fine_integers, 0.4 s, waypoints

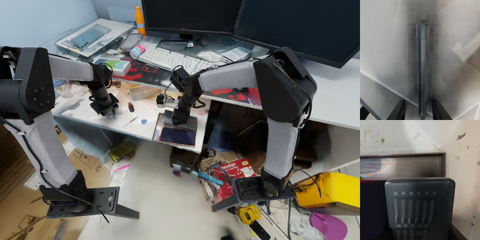R 315 -14 38, 9 33 -94, 97 -24 0, 60. L 372 302 14, 6 8 -99, 68 -73 -2, 34. Camera -89 14 578, 59 -7 -81, -7 -100 3
31521,-1356,3831,-22853,-17892,-4061,5967,37245,30162,1412,-28690,-11249,-1277,3414

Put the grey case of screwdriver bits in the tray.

31531,-1349,3684,-22852,-17902,-4028,7248,37566,29890,1030,-28931,-11074,-1510,0
